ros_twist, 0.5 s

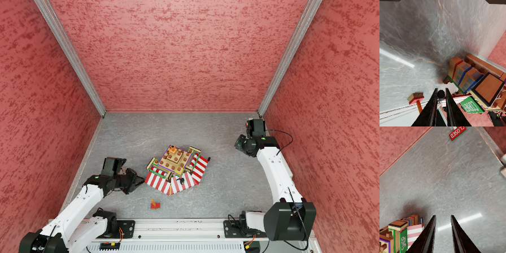R 327 -306 189, 51 0 -86, -44 -86 -26, 27. L 199 190 75, 33 -55 -77, 73 -38 58, 14. Camera -122 -36 893, 63 -1 -77, -1 -100 1

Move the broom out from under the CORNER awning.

right_twist: {linear: {x: 0.000, y: 0.000, z: 0.002}, angular: {x: 0.00, y: -0.01, z: 0.00}}
right_gripper: {position: 0.028}
left_twist: {linear: {x: -0.002, y: 0.000, z: 0.001}, angular: {x: -0.02, y: 0.00, z: 0.00}}
left_gripper: {position: 0.032}
